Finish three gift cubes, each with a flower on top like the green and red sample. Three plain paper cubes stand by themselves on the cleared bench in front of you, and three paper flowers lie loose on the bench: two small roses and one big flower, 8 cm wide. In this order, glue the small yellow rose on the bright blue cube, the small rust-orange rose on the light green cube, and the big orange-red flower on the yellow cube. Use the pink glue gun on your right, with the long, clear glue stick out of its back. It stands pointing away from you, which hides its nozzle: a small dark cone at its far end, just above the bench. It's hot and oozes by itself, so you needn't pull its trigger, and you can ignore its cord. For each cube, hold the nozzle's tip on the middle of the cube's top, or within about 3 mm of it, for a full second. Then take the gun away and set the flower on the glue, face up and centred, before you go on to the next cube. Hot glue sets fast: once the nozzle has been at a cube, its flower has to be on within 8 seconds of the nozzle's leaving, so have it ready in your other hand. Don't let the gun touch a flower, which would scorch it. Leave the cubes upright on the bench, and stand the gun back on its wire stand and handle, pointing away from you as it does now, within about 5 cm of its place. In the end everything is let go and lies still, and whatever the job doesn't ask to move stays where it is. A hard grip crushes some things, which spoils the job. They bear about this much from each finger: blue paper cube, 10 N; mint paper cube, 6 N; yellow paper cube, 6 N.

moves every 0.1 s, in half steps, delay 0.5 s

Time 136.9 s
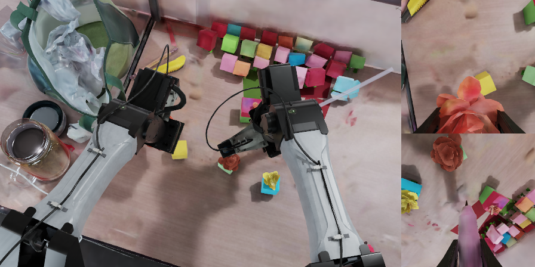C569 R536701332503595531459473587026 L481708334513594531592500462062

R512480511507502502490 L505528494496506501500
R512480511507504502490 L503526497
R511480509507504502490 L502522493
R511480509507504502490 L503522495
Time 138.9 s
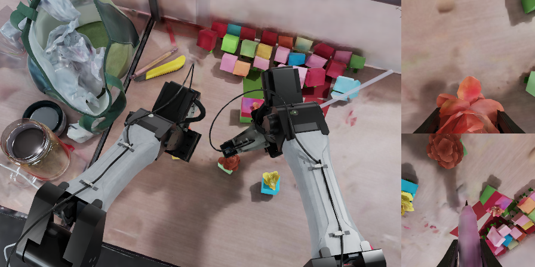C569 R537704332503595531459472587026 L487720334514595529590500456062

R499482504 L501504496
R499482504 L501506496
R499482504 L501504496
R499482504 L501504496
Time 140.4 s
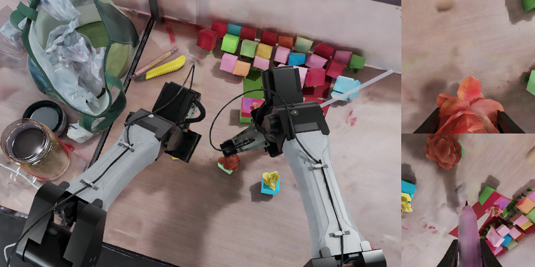C569 R537703333502595532459471587026 L487721334514595528589500455072

L498490509
L498490509
L498488509
L498488509
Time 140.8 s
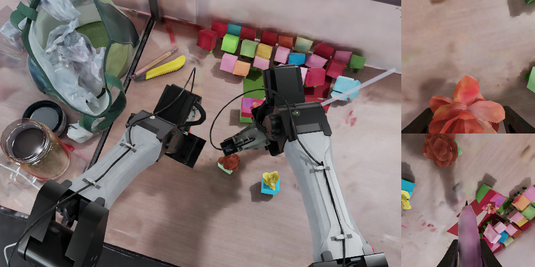C569 R537701333502594534459469586026 L487723332514596526589499454083

L498490509
L498490509
L498488509
L498490509
L498488509
L498488509
L498488509
L498490509
L498488509
R510502493499510502490 L500462515508498500510
R521502486499518504490 L504436520513498496510
R531500476500528508490 L503406516513498496505
R538504466499536511490 L504376520517498495500
R532510466497534511490 L504374522519498492500
R528518467495534512490 L501372518519498492500
R525522465493536512490 L495376506515498495500
R525522465493536512490 L493378504513498496500
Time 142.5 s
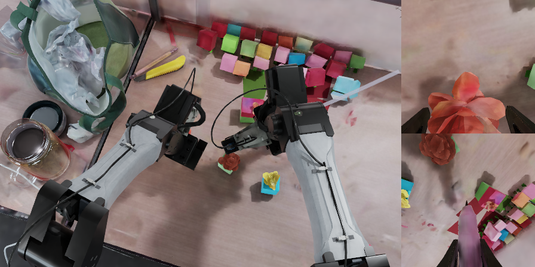C569 R539700333502593536465467587026 L487721331513596523589499454092

R524520468494536514490 L480380496517496495500
R523518470496536514490 L468386484519494494500
R522518468496536514490 L456392471517494495500
R515520473495530510490 L462408484517494495500
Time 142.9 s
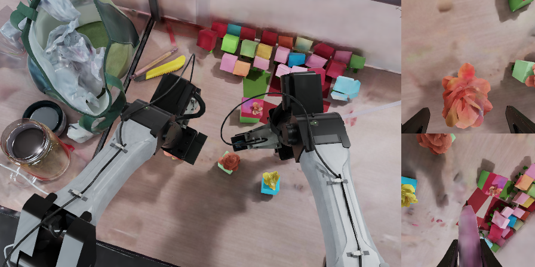C569 R544698329503593537481464591026 L486708330513596523589499454092

R515520473493530511490 L453426481519488494500
R517520474495530512490 L443440469521484494500
R523522470495534512490 L428448453521480494500
R519520472495528510490 L439456462517482495500
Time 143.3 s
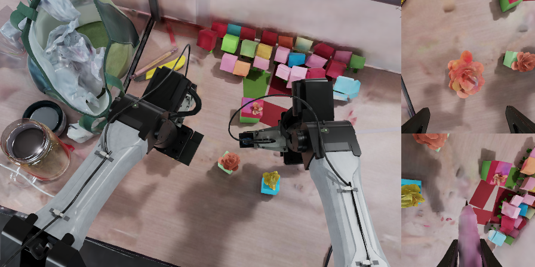C569 R548698327504593538498462593026 L483696325513596524589499455092

R519520472493532512490 L438468466519478494500
R522522468494538514490 L430480462519476494500
R519522472495536512490 L437482469517478495500
R522522468496540514490 L458492492519480494500
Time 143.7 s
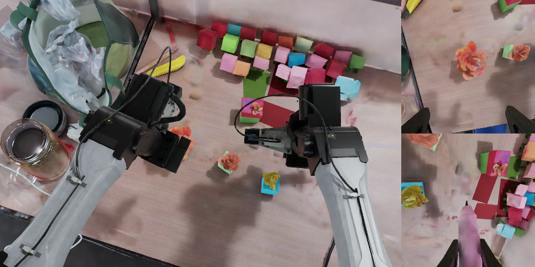C569 R551698325505592538513462592026 L476689319515594531591499458092

R523520466496546516490 L474514512515482495500
R530522462495552518490 L481528514510484497500
R533520463496556520490 L484524517508486498500
R531522464496556520490 L487504514508488500500
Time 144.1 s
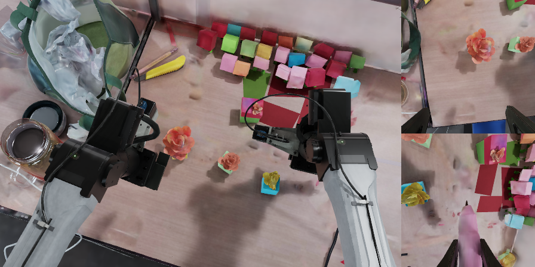C569 R554698322506593537528463588026 L467687312515591538594499466092

R529522464496556520490 L486492508506490500500
R529524462496556520490 L485488506506490500500
R529524462496558522490 L485488506506490500500
R529524462496558522490 L485488506506490500500
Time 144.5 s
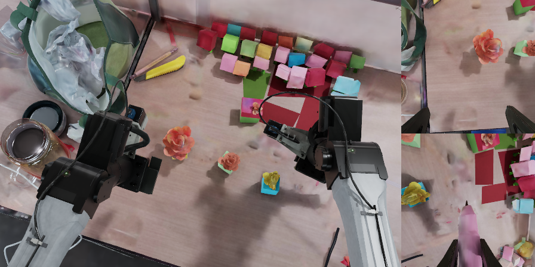C569 R559697319508593537550464579026 L466692314516589543595498469092

R529522464498558521490 L486486508506490500500
R529524462498556521490 L486486508506490500500
R529524462496556522490 L486486508506492500500
R528524460496556522490 L486486508506492500500
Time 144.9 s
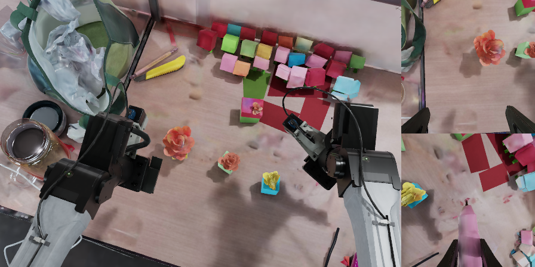C569 R564697315509593536572469562026 L466693314516589543595497470092

R528526460496556522490 L486486508506492500500
R527528459494556523490 L488486508506492500500
R527530459494556523490 L488486508506492500500
R529534456494556523490 L490486507506492500500
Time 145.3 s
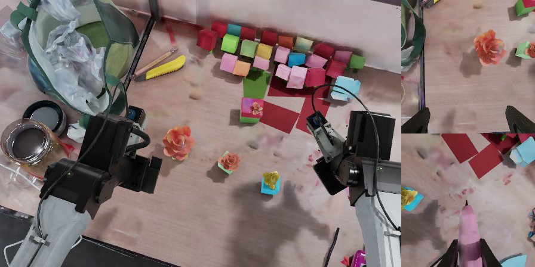C569 R570696311511593535588475540026 L466693314516589543595497470092

R530540454495556524490 L490486507506492500500
R531548457495556524490 L490486507506494500500
R529554462495556524490 L490486507506494500500
R519570473496550522490 L490486507507494502500
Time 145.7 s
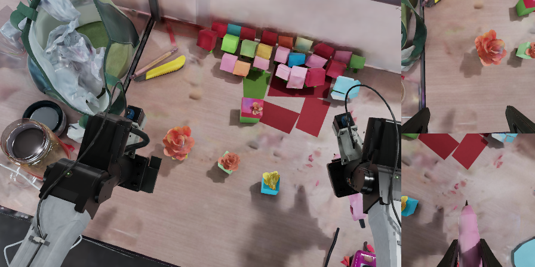C569 R576696308512593535597482514026 L466693314516589543596497471092

R509580481496546520490 L492486507506494500500
R500588485492532517490 L492486507506494500500
R496592487489520514490 L492486507506494500500
R498594492486512510490 L492486507506494500500
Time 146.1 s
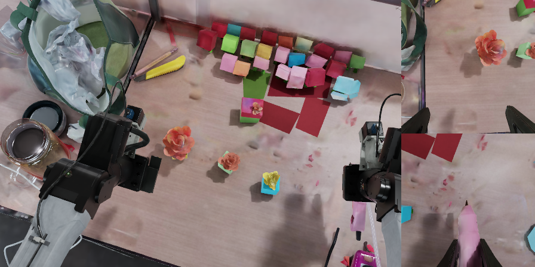C569 R582699303512594532599491487026 L465693314516589543596497471092

R498598494484508509490 L492486507506494500500
R499596496482506510490 L492486507506494500500
R498590494484504509490 L492486507506494500500
R497578490483504507490 L491486505506494500500
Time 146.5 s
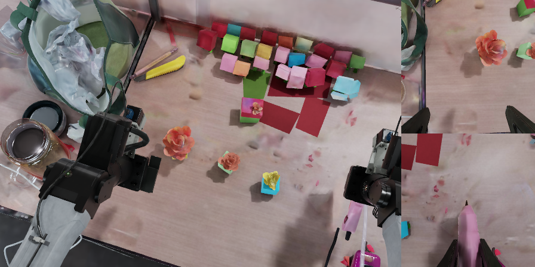C569 R585705304513593535595497470026 L465693314515589543596497471092

R496572487485504506490 L495488504506496500500
R496572487485504506490 L497490503
R496572487485504506490 L498494501
R494570481483504507490 L498494501
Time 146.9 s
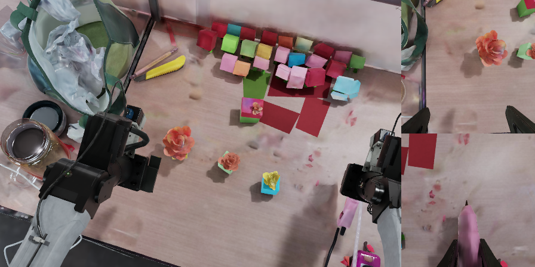C569 R586712307513593534595498469026 L465693314515589543596498472092

R494568481483504507490 L498494501
R495566483483504507490 L498494501
R495568483483504507490 L500494500
R495564483485504506490 L500494500
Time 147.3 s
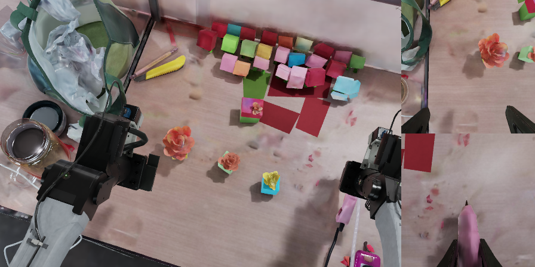C569 R586715309513593535595498469026 L464692315514588545596498474092

R496560487487504506490 L500496500
R495556483487504506490 L500496500
R494556479485504506490 L500496500
R494554479485504506490 L500496500
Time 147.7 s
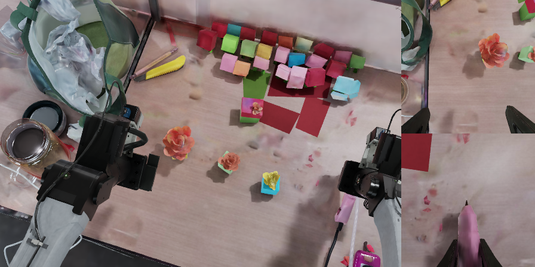C569 R587717310513593534595498469026 L464692315514588545596498474092

R494552479485504506490
R494552479485504506490
R494552479487504506490
R494550479487504506490
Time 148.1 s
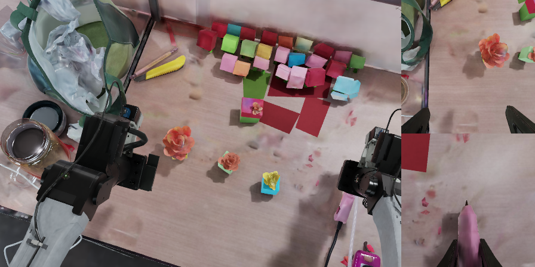C569 R587719311513593534595498469026 L464692315514588545596498474092

R494552479485504506490
R493552477485504506490
R493552477485504506490
R493552477485504506490
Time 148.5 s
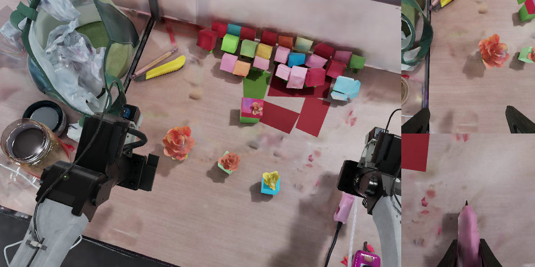C569 R587719311513593534595498469026 L464692315514588546596498474092

R493552477485504506490
R493552477485504506490
R493544477487502506490
R495528485491502505490
R498510492
R499506496
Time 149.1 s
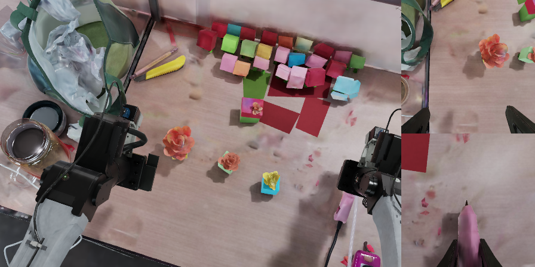C569 R587720311513593533595498469026 L464692315514588546597498474092

R499506496
R499506496
R499506496
R497506497
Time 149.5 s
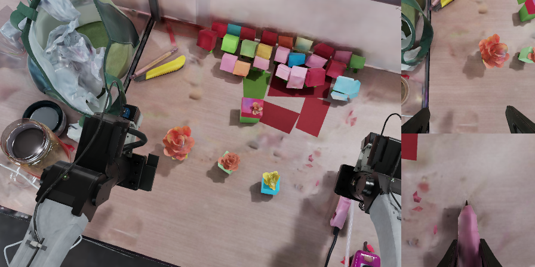C569 R586724308511595529595499468026 L464692315514588546597498474092

R499506496
R497506497
R497506497
R497506497
R499506496
R497506497498500501514
R497506497498500501506
R497506497
R497506497
R497504497
R499504496
R499504496
R497504497498500501530
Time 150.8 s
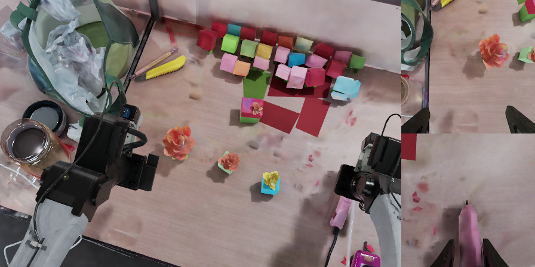C569 R586724308511595529594499467032 L464692315514588546597498474092

R497504497498500501530
R499504496498500501515
R499504496
R497504497
R499502496
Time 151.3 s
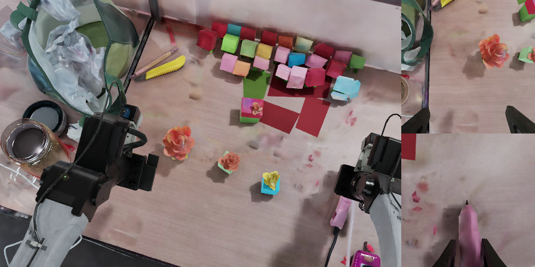C569 R586725308511595528594499467047 L464692315514588546597498474092

R502482508
R506460521
R516422545
R524390566511498495500
R520370561513498494500
R516366547511498495500
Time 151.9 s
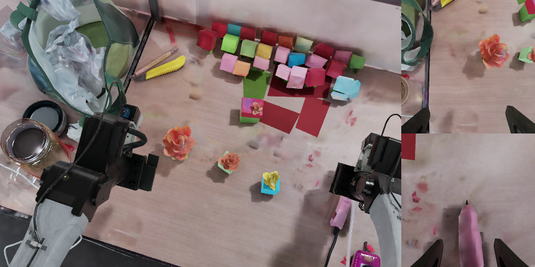C569 R586725307510596526594499467061 L464692315514588546597498474092

R509372531509498495500
R507378523509498495500
R506418519507498496500
R506456521507498496500
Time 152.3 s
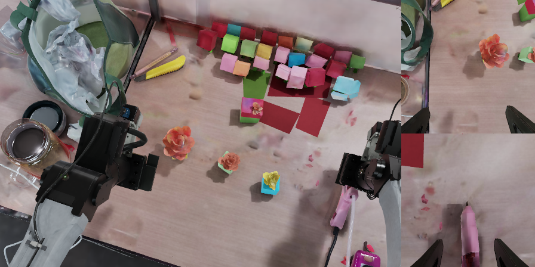C569 R587715311509597524594499467061 L464692315514588546597498474092

R505490515
R503504510
R503504510
R501500510
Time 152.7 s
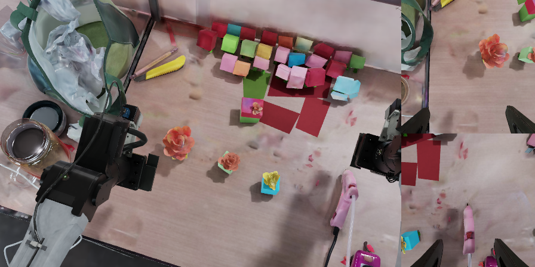C569 R589696315510596525594499467061 L464692315514588546597498474092

R500500508
R499502504
R499500504
R499500504
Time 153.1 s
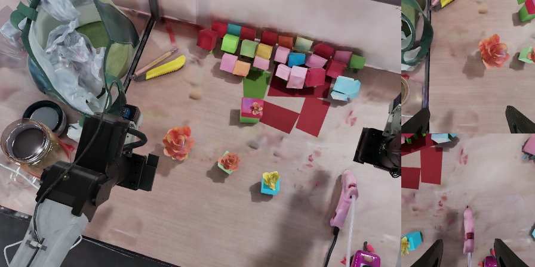C569 R589694316510596526594499467061 L464692315514588546597498474092

R499500504
R499502504
R499502504
hold
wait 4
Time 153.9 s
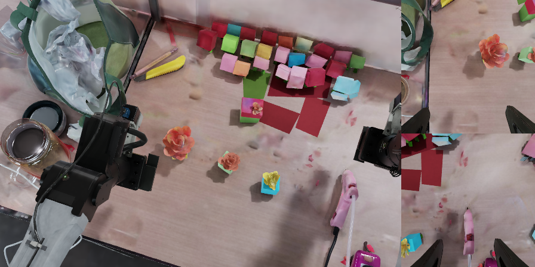C569 R589694317510596527594499467061 L464692315514588546597498474092

hold
hold
hold
hold
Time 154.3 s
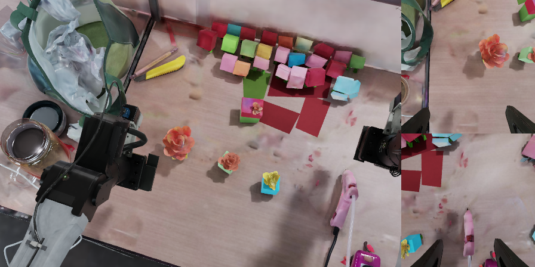C569 R590694317510596528594499467061 L464692315514588546597498474092

hold
hold
hold
hold
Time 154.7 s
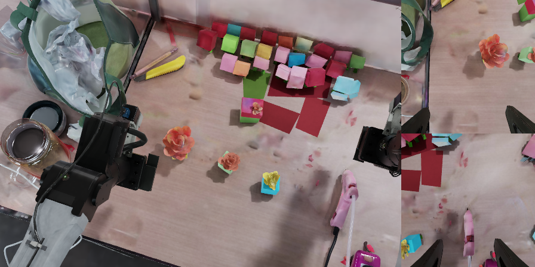C569 R590694317510596528594499467061 L464692315514588546597498474092

hold
hold
hold
hold
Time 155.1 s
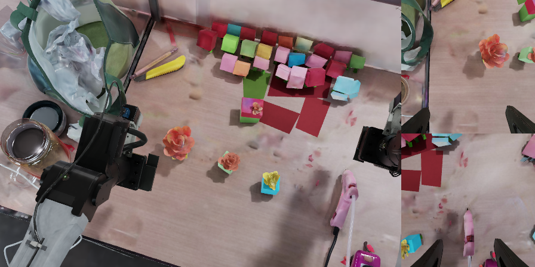C569 R590694317510596528594499467061 L464692315514588546597498474092

hold
hold
hold
hold
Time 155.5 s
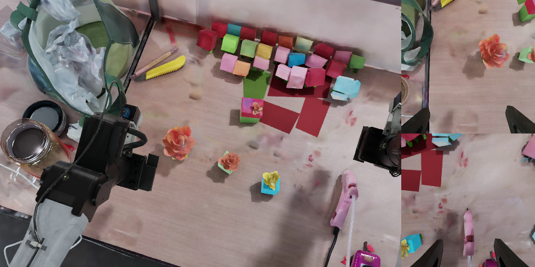C569 R590694317510596528594499467061 L464692315514588546597498474092

done
